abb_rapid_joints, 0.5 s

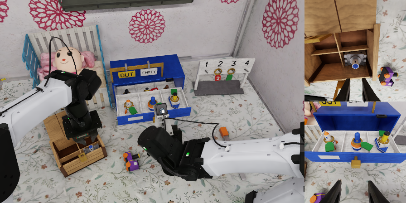R joints 57 80 40 -4 47 34, 288 -91 136, 89 1 -46, 1 -100 0, 45. L joints -28 110 91 -72 1 -43, 309 130 102, -2 0 -100, 25 -97 -1, 21. Camera -119 2 745, 65 -12 -76, -18 -98 0
T_ROB_R: MoveAbsJ [56.8,80.4,40.2,-3.6,47.3,34.5], vmax, fine, tool0;
T_ROB_R: g_MoveTo 45.3;
T_ROB_L: MoveAbsJ [-28.2,110.2,90.5,-72.1,1.3,-43.4], vmax, fine, tool0;
T_ROB_L: g_MoveTo 20.9;

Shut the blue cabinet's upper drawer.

T_ROB_R: MoveAbsJ [54.9,83.2,40.5,1.0,47.8,33.0], vmax, fine, tool0;
T_ROB_R: g_MoveTo 45.9;
T_ROB_L: g_MoveTo 21.0;
